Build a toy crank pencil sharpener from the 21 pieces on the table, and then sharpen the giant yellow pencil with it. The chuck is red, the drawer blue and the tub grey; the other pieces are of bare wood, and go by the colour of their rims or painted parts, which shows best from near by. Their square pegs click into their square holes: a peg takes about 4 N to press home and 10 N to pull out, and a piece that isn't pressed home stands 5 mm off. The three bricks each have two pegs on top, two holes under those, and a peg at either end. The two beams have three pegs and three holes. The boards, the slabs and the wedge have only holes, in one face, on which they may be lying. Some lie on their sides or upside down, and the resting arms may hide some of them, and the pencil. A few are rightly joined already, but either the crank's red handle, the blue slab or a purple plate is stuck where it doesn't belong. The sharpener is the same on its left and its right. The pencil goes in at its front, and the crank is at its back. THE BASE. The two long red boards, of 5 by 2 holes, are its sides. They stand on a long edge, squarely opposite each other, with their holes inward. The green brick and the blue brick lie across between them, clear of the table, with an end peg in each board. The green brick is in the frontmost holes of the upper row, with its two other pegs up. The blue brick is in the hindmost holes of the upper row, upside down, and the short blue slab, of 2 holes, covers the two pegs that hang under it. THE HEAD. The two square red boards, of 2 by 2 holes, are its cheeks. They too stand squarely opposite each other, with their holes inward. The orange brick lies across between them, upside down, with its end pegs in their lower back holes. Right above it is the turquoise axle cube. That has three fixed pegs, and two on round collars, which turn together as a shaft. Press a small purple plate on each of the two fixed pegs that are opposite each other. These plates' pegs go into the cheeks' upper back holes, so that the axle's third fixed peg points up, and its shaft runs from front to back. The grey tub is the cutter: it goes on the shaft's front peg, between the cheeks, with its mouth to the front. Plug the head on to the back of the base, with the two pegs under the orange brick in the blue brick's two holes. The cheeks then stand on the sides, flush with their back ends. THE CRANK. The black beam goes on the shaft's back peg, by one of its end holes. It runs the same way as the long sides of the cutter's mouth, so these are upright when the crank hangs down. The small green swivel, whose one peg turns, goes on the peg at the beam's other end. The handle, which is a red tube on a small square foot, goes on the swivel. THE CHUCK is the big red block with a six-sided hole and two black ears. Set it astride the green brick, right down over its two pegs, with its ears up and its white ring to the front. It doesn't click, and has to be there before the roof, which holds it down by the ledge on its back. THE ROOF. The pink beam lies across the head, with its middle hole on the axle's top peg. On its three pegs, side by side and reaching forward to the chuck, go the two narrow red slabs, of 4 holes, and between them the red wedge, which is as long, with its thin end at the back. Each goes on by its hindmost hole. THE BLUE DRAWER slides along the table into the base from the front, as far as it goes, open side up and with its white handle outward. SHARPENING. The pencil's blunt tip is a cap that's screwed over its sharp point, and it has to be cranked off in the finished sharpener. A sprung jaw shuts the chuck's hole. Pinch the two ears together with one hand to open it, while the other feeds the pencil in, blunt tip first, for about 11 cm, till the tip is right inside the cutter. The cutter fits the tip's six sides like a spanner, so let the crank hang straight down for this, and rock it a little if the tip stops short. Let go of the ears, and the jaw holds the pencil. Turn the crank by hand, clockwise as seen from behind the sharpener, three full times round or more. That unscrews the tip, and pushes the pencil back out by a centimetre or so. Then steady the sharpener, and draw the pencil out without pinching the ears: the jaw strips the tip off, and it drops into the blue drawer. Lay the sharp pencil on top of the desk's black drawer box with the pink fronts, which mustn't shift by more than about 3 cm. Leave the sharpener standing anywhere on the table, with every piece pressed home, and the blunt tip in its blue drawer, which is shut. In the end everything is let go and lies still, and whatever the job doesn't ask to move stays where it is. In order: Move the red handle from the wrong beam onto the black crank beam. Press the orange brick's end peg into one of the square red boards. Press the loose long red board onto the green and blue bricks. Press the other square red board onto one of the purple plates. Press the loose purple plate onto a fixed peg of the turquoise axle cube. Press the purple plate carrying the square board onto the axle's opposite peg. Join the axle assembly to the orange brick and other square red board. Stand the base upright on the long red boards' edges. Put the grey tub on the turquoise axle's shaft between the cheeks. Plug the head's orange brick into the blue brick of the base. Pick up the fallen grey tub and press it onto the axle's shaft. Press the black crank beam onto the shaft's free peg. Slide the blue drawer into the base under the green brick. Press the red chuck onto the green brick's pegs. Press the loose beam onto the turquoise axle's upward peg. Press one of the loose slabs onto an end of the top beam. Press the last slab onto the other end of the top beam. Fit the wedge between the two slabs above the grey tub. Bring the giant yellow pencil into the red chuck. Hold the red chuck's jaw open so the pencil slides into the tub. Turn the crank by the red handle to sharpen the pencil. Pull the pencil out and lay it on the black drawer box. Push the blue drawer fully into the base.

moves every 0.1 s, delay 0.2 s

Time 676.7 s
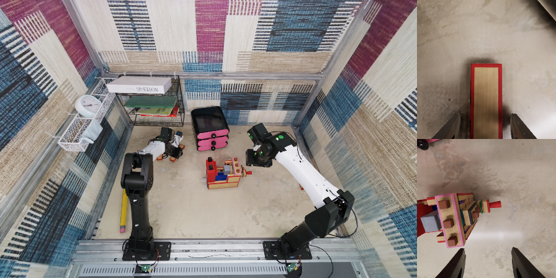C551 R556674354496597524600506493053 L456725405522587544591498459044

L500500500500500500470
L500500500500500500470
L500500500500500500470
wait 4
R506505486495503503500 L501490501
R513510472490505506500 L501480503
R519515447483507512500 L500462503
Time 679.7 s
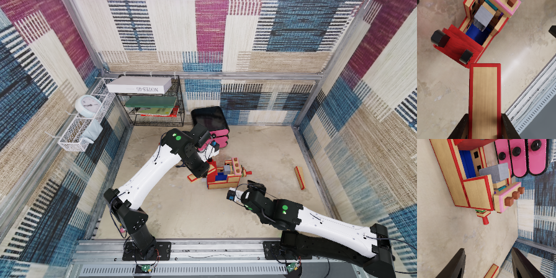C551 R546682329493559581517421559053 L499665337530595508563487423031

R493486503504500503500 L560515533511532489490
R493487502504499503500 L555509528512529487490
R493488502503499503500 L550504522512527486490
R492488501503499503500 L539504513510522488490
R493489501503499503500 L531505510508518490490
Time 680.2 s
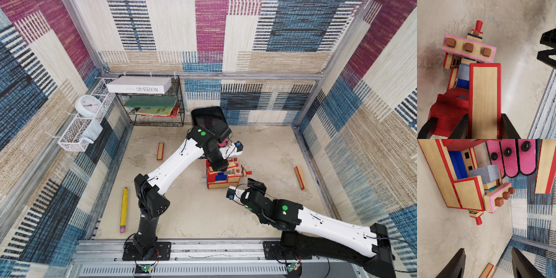C551 R546680330495555583517418555053 L522672348539592506533492406031

R493489501503499503500 L521507505506513492490
R493489501502499503500 L514511501503509494490
R493489501502499503500 L507514497501507496490
R493490501502499503500 L504510495501505497490
R493490501502499503500 L503500495501504496490
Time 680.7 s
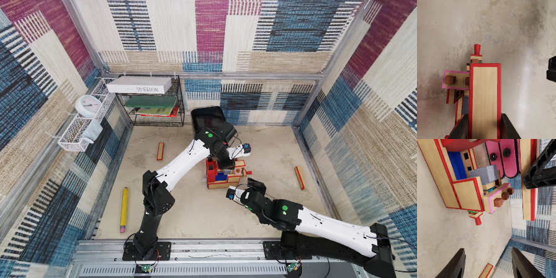C551 R546680330494555584517418555053 L531677353547588506518497402031

R493490501502499503500 L502492495502504496490
R493489501502499503500 L501488494502503495490
R493490501502499503500 L500488493501503496490
R494490501502499503500 L499489492500503497490
R494491501502499503500 L499486492500503496490
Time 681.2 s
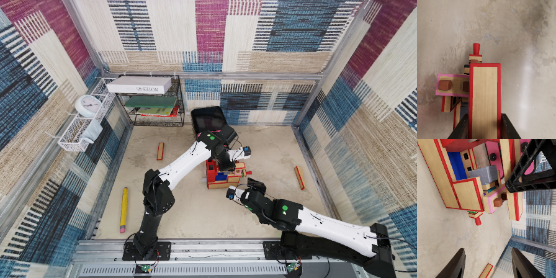C551 R546680330494554584517418555053 L532682353547588506517498401031

R494491501502500502500 L499486492500503496490
R494491501 L499487492500503496490
R495492501 L499487492501503497490
R496492500501500503500 L499487492501503497490
R496492500501500503500 L499487492501503497490
R496492500501500503500 L499487492501503497490
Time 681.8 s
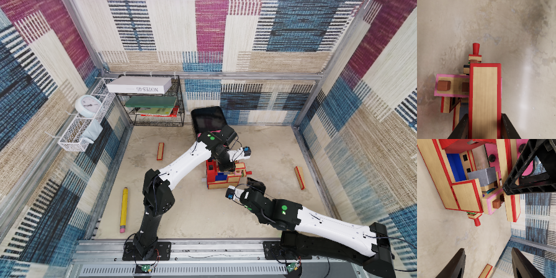C551 R545679330494554584517418554053 L532682353547588505517497401031

R496492500501500503500 L498486493501503497490
R496492500501500503500 L498487493500503497490
R496492500501500503500 L498490494500502497490
R497493500 L498494495
R498496500 L498495495
L498495496
L498496496
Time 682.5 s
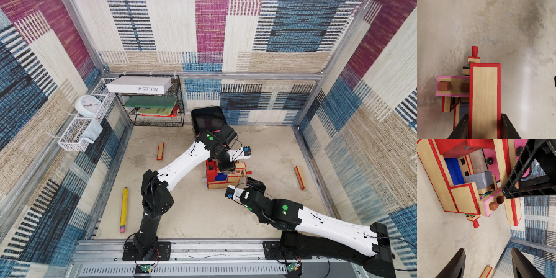C551 R544677330493553584519418554053 L532680352549587505515498401031

L498496496
L498496496
L498495496
L498495497
L499495497
L499497498
L499498498
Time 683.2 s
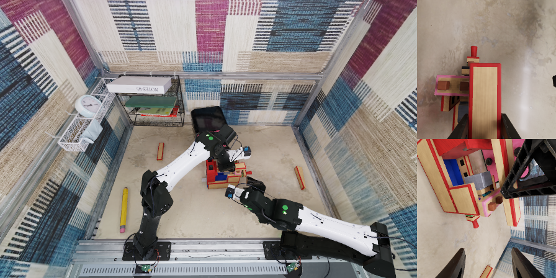C551 R544677330493553585519418553053 L532679352549587505514498401031

L499498498
L499498498
L499498498
L499498498
L499498499
L499498500
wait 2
L506503509
L513507518500501501490
L518510524
L518521524498502503490
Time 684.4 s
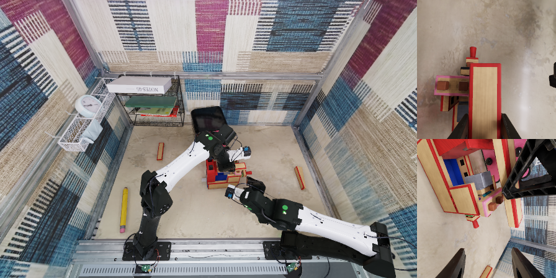C551 R544677330493553585519418553053 L533677352551586505514498401031

L511529516495502505490
L506526511495501505490
L502522506496500504490
L499520503497500504490
L498521503497500503490
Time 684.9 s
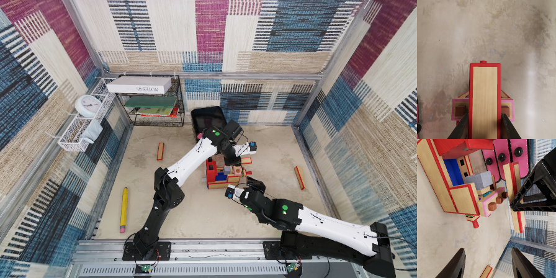C551 R544677330493553585519418553053 L540679359552585506511500401031

L498523503497500503490
L499522503497500503490
L500517505
L496526504497499505490
L492539501494498509490
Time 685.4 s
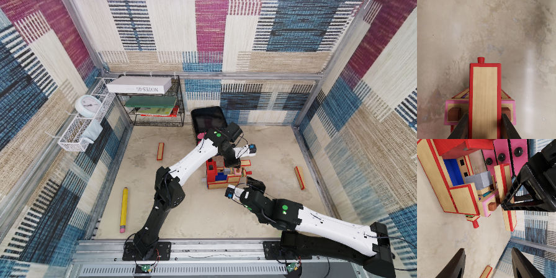C551 R544677330493553585519418553053 L540683359550587504511498401031

L487550500492498512490
L484556499491498515490
L480566497489497519490
L476577495486497523490
L473577496486496523490
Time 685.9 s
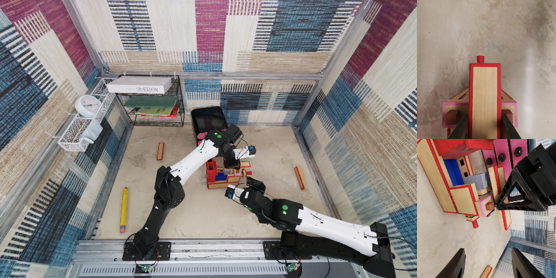C551 R544677330493553585519418553053 L540686359549587503510498401031

L470577497486496524490
L477575494486497521490
L485573492486499519490
L487558494489499516490
L489544495491499513490
L490530498493498510490
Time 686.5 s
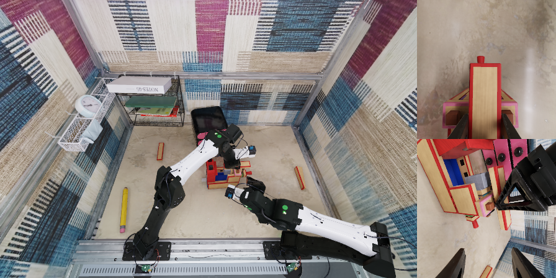C551 R544677330493553585519418553053 L540686359549587503510498401031

L492515501496498506490
L495501503498498503490
L499487504500499500490
L500488505
L499499504
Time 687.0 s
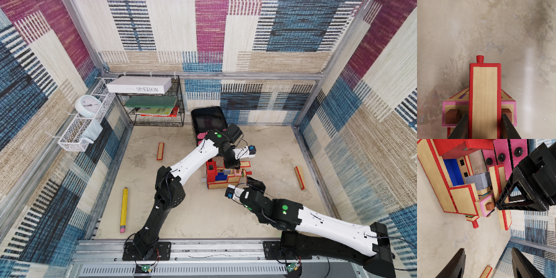C551 R544677330493553585519418553053 L540685359549587503510498401031

L491516494496499504490
L484522487495499505490
L480518484496499504490
L483499487
L487489492504499497490
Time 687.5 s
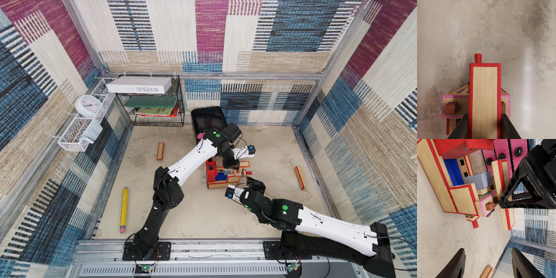C551 R544677330493553585519418553053 L537685356548588501510496401031

L489493494503499498490
L492499497
L493503499
L495503501
L497501503
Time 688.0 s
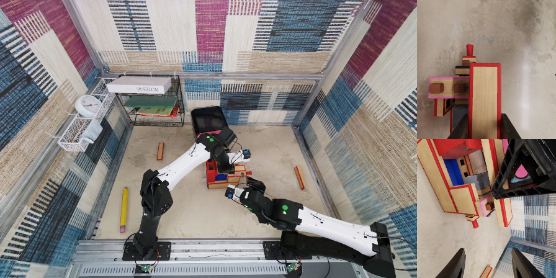C551 R544677330493553585519418553053 L532683351549587502510497401031

L498499504
L498499504
L497499503
L497500503
L497500503
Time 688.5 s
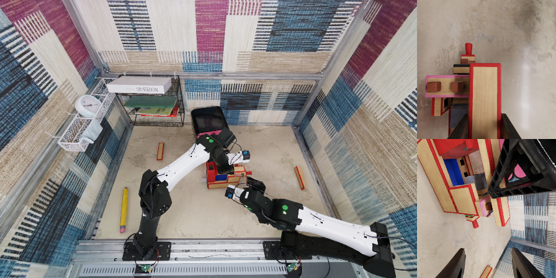C551 R544677330493553585519418553053 L532683350549587503510497401031

L497500503
L497500503
L497500503
L497500503
L497500503
L497500503
L498500502
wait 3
L498503501
L496505501
L494506502
L493506503
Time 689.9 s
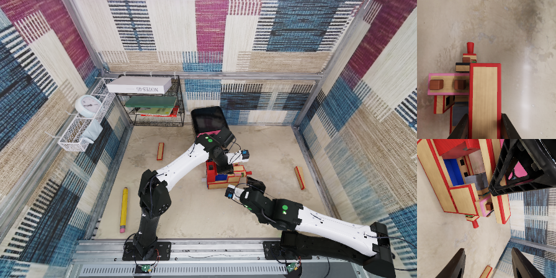C551 R544677330493553585519418553053 L531684351549587503511497401031

L496503503
L499501502
L501499502
hold
hold
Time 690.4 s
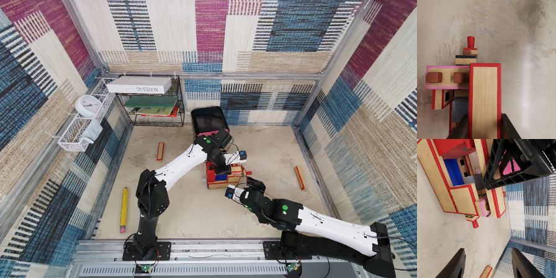C551 R544677330493553585519418553053 L529686352549587503511497401031

hold
L501500500
L501501500
L501503500
L500506500
L500507500
L500506500
L500502501
L500499500
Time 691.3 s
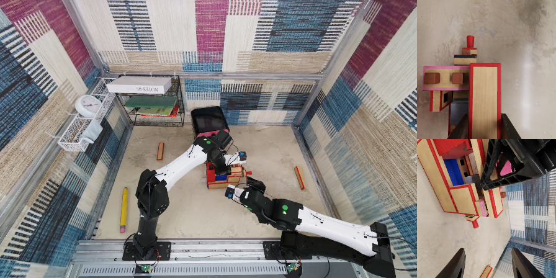C551 R544677330493553585519418553053 L529687352549587503511498401031

L500498500
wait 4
L496509499499499503490
L493519498497499506490
L489529497496498509490
L485536496494498512490
L481545495493497515490
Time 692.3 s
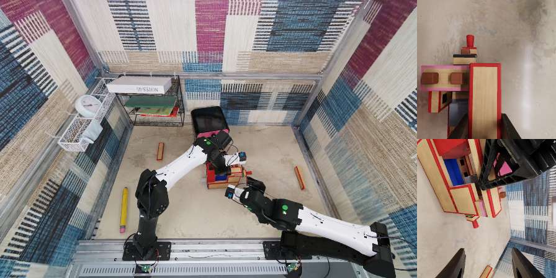C551 R544677330493553585519418553053 L529688352549587503511498401031

L478553493491497517490
L478551493491497517490
L479549493491497517490
L479549493490497517490
L479549493490497517490
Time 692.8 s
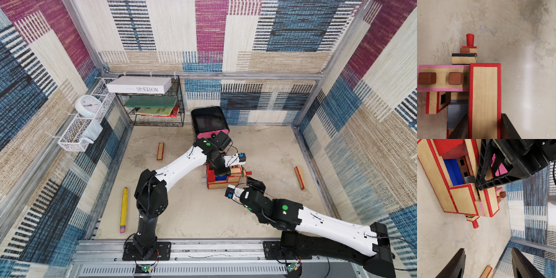C551 R544677330493553585519418553053 L529689351549587504511498401031

L485536495493498512490
L490523497495499508490
L496510498497499503490
L502497500499500499490
L501497501
L501498501
L501498501
L501498501
L501498501
L501498501
L501498501
L501498501
L502499502
L503500502
L503500502
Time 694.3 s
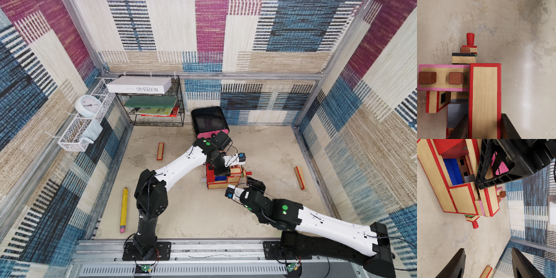C551 R544677330493553585519418553053 L528689351549587503511498401031

L503500502
L503500502
L502500502
L500500501
hold
L499500500
L499500500500500500523
L499500500500500500523
L499500500500500500521
L499502499
L499504497
